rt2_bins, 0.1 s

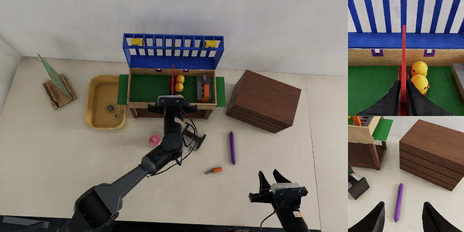R 236 -319 274, 81 13 -57, 16 -99 -1, 40. L 497 -8 243, 90 4 -42, 5 -100 0, 4. Camera 195 -3 1002, 28 -2 -96, 5 -100 3

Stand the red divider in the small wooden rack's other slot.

0 128 128 128 128 128 128 152 128 130 138 128 128 128 255
